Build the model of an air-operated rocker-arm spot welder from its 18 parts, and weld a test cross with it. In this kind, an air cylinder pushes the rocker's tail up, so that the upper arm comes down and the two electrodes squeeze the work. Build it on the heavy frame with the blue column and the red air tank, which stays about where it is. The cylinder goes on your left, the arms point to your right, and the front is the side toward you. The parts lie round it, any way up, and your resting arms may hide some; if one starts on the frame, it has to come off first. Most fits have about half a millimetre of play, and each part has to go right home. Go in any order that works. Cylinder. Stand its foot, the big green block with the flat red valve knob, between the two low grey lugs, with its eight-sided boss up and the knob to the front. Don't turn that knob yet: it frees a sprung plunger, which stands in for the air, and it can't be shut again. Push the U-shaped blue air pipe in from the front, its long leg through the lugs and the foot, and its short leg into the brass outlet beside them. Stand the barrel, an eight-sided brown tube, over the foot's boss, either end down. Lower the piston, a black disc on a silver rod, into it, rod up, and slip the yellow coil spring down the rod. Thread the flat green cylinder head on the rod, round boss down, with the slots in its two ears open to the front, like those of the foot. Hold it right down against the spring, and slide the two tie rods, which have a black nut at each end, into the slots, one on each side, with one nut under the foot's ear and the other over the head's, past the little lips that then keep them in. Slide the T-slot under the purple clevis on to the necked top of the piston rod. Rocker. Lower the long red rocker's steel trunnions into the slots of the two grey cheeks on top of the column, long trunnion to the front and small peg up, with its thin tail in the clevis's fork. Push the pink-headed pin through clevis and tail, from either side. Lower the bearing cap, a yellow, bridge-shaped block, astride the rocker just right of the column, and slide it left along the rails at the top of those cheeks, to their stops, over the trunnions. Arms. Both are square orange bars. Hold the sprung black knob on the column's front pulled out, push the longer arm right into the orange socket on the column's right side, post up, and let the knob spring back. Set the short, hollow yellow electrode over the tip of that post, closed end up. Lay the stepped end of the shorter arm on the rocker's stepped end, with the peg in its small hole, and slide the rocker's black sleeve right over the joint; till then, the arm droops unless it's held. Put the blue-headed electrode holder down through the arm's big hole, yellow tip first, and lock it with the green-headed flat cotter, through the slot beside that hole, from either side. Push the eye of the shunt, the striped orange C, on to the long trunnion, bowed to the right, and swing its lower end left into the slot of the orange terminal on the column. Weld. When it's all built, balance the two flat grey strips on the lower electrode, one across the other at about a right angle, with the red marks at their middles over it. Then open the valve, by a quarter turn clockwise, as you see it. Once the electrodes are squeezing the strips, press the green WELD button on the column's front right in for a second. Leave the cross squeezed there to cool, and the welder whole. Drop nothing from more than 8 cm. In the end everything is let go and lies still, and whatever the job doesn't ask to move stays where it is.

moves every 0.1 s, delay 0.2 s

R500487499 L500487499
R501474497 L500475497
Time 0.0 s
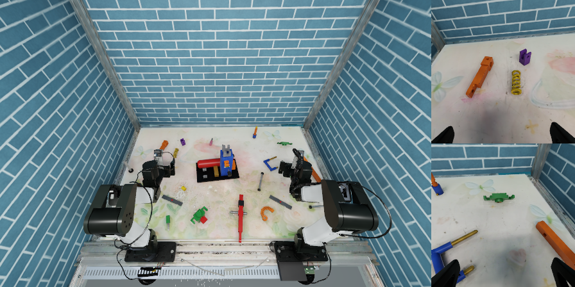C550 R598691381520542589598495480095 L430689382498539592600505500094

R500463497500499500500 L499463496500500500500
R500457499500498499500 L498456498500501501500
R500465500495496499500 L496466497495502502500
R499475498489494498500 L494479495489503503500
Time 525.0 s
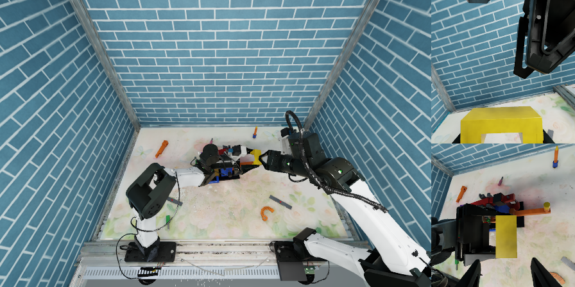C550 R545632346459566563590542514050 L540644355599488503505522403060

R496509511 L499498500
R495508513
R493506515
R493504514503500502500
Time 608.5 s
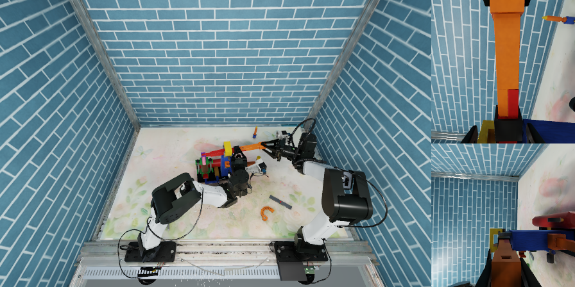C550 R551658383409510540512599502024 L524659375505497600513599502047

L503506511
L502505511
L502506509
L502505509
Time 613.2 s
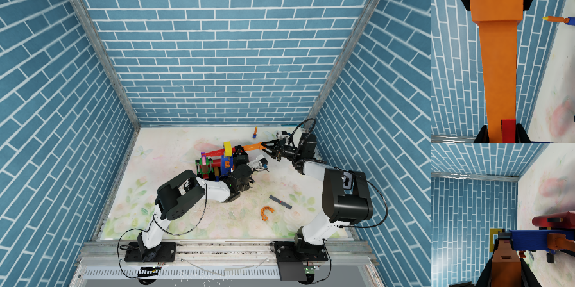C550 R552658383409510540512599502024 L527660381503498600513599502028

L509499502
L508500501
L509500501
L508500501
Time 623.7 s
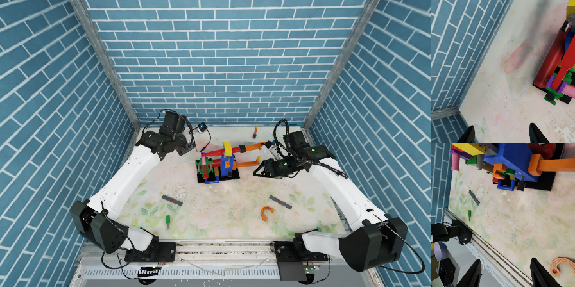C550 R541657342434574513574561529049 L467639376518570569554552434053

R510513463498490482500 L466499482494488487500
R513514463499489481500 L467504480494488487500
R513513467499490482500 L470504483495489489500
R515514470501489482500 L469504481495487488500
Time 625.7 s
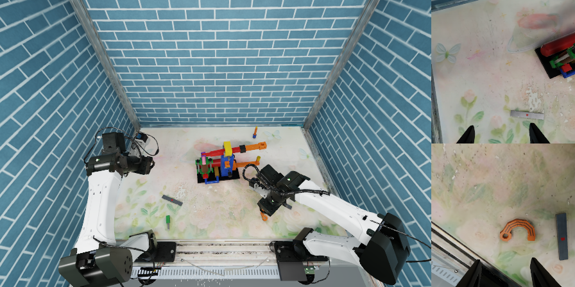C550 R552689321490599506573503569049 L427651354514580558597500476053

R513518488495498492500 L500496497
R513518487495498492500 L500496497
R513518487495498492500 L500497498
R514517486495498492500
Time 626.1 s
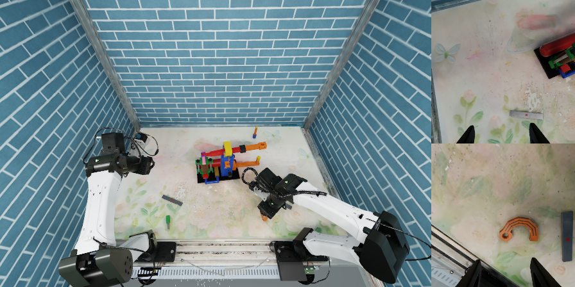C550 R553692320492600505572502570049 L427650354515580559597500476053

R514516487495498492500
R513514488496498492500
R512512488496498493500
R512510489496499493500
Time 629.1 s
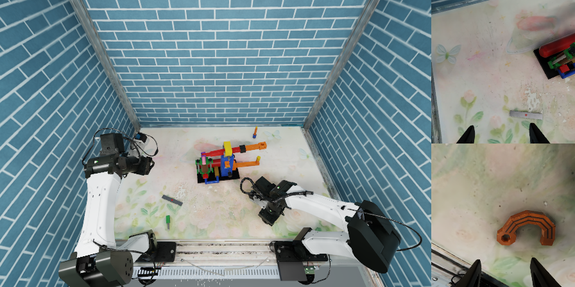C550 R557704315502600498570500571049 L427650353515579560597500476053

R496509506502501502500
R496509506502501502500
R496508506502501502500
R496508506502501503500
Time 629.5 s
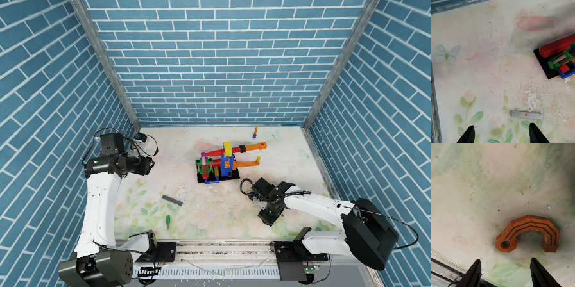C550 R557707315502600498570500571049 L427650353515579560597500476053

R496508505502501503500
R496509506502501502500
R496506505502501502500
R495505506502500502500
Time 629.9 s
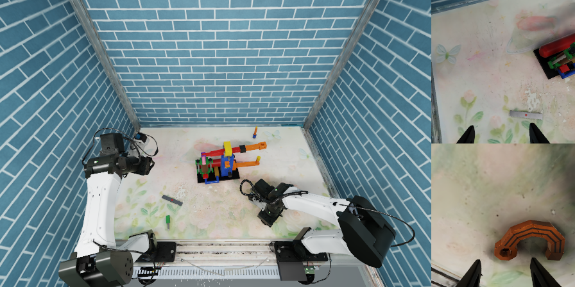C550 R557709315502600498571500571049 L427650353515579560597500476053

R495504505503500503500
R496505505502500502500
R497506504
R496505505
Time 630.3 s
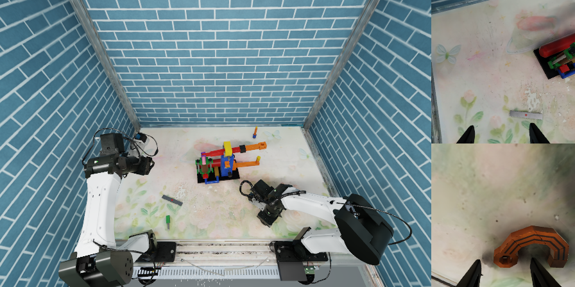C550 R557711316501600498571500571049 L427650353515579559597500476053

R496506505502501502500
R500500500500500500500
hold
R500499500
R499498501
R499497501
R499496501
R499496501
R499496501
R498495502
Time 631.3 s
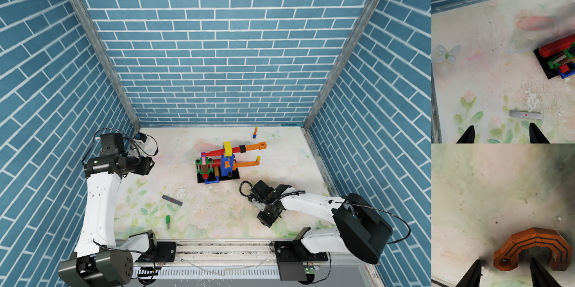C550 R557712315502600498571500571049 L427650353515579559597500476053

R497495502
R497495503
R497496504
R497497504
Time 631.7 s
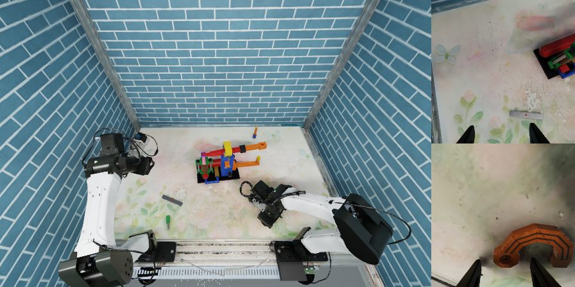C550 R557711315502600497571500571049 L427650353515579559597500476053

R497498503
R499499501
hold
R501502500
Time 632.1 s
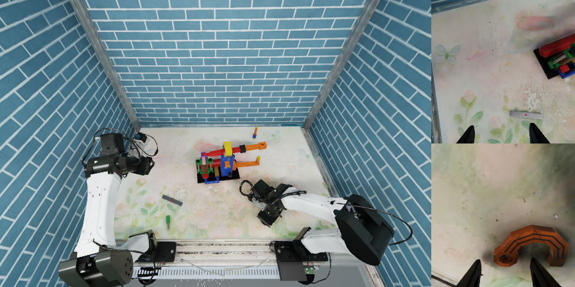C550 R557711316501600498571500571049 L427650353515579559597500476053

R501504500
R501504499
R501503499
R501503498
R502503498
R501503499
R502503499
R501503498
R501503498
R501502499
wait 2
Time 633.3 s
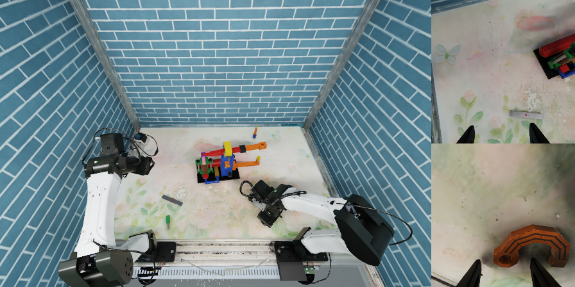C550 R557711315501600498571500571049 L427650353515579559597500476053

R500501500500500500460
R500501499500500500460
R500501499499500500471
R501501499499500500478
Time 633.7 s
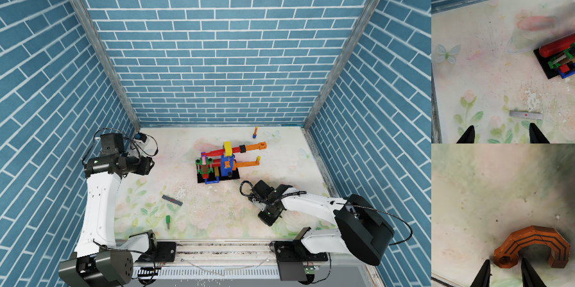C550 R557711316501600499571500571027 L427650353515579559597500476053

R501501500500500499478
R501501499500500499478
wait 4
R503498497498500499490
R505496494497500498490
R505492493497501497490
R506488494497501497490
R505483497499502497490
R503478502502504498490
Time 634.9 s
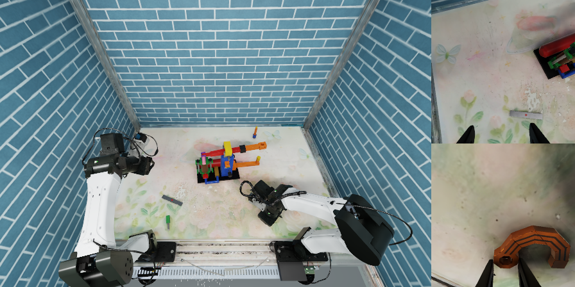C550 R557711315502600498571500571023 L427650353515579559597500476053

R493475512507505501490
R487475519510507503490
R484477522512507504490
R482477524513507505490
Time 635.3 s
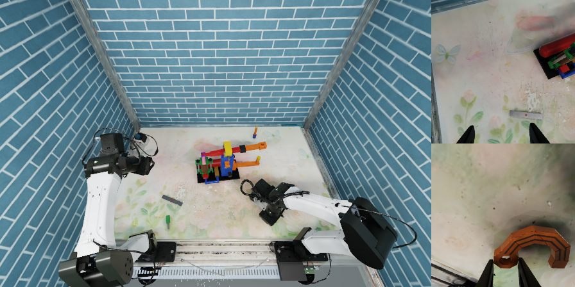C550 R558707315503600498573499569023 L427650353515579559597500476053

R478476525514508507490
R475474527515509508490
R472472528516509510490
R471471529517509511490
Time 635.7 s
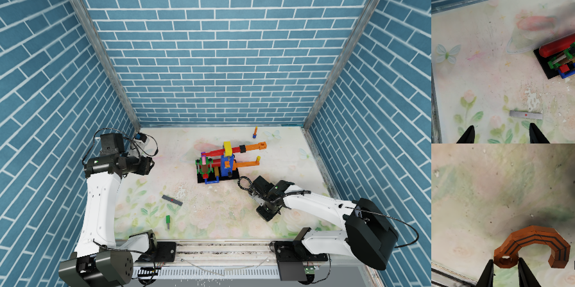C550 R554703320502600507577494564023 L427650353515579559597500476053

R464464532519511514490
R456456535522512517490
R450448536523514520490
R449443535523515523490
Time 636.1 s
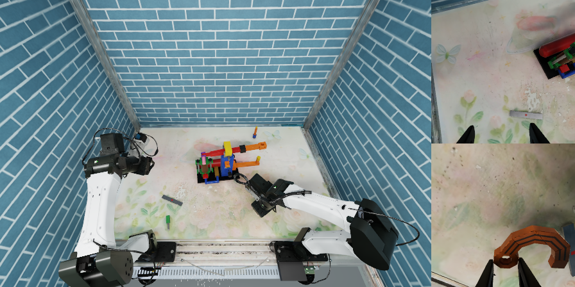C550 R546697327495598521582492557023 L427650353515579559597500476053

R456447530520514522490
R463451526517513521490
R468454522515511519490
R469453521515510519490
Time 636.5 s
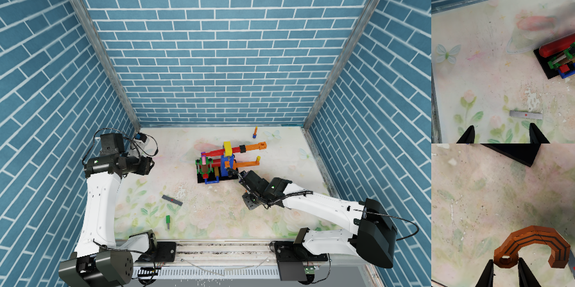C550 R535688332485592535587496548023 L427650353515579559597500476053

R469454522516510519490
R470456523516510520490
R471457523516510520490
R471456524516509521490
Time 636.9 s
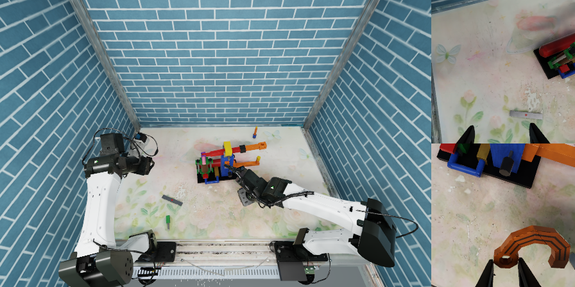C550 R529682336479587544591501541023 L427650353515579559597500476053

R472457524517509521490
R474459524517510521490
R475462523516510520490
R478466522515510519490
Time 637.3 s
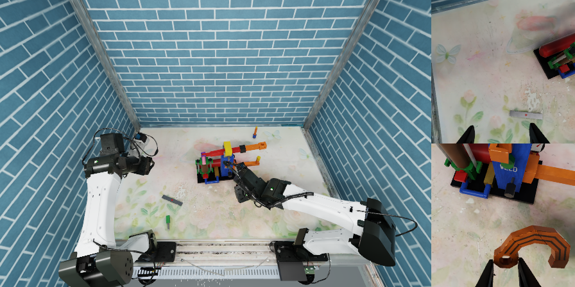C550 R524678339473580554593507535023 L427650353515579559597500476053

R479467523516512521490
R478469523517514524490
R479467523518516527490
R479463523518517529490
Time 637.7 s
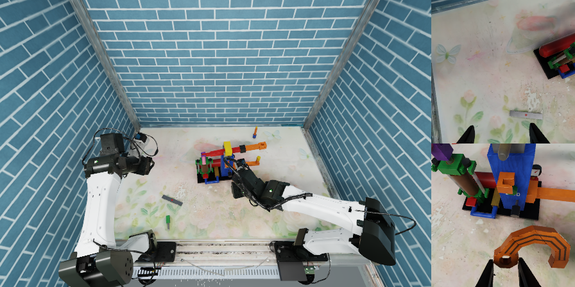C550 R519674344469570564594515529023 L427650353515579559597500476053

R481458522518518532490
R483455521518518533490
R486455518517517534490
R489455516516517534490
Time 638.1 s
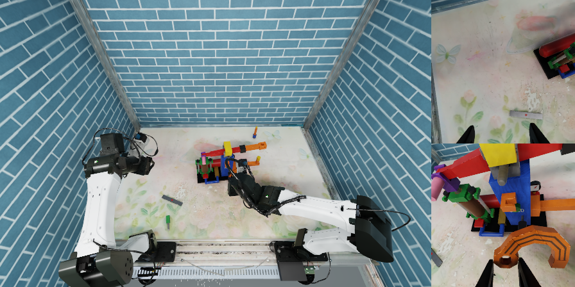C550 R515671348467555577593531518023 L427650353515579559597500476053

R492455513516517535490
R494455511515517535490
R498455508514516536490
R501455507513516537490
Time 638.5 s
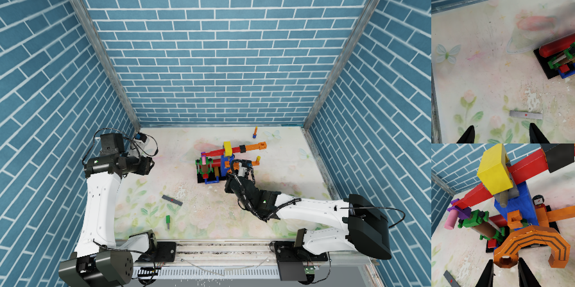C550 R513667351467539586586549510023 L427650353515579559597500476053

R504455505513515538490
R505456503512515538490
R505460502511513534490
R505462502510511531490
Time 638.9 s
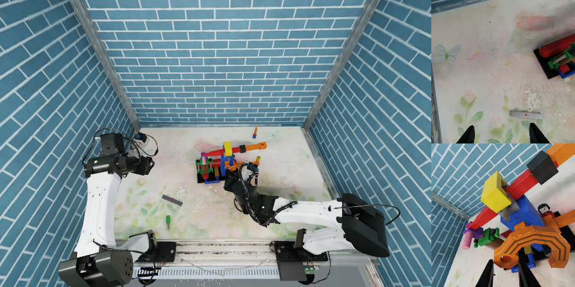C550 R513663352471525592575566506023 L427650353515579559597500476053

R505465502509509528490
R505468502508508527490
R502476507509509527490
R500484512509510528490
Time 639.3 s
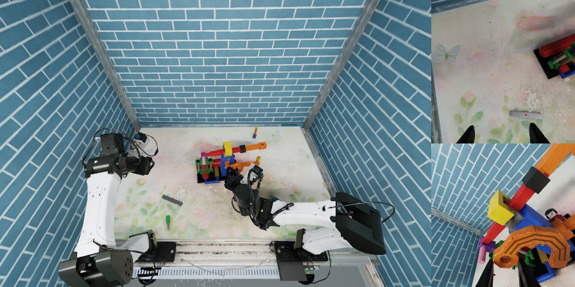C550 R515658352476512596558581504023 L427650353515579559597500476053

R497492514509509524490
R499491513508507522490
R500484510508506520490
R502481510507505517490
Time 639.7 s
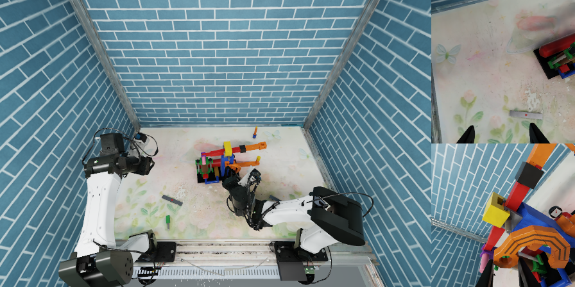C550 R512662355480507598550587504023 L427650353515579559597500476053

R502482509505504513490
R501483509504503510490
R500484509504502509490
R498485509504502508490
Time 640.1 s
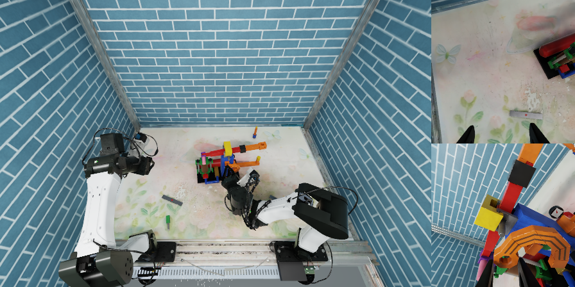C550 R513665358484504599545589504023 L427650353515579559597500476053

R497485509504502508490
R495483509504501508490
R495480507504500509490
R495478506505500509490
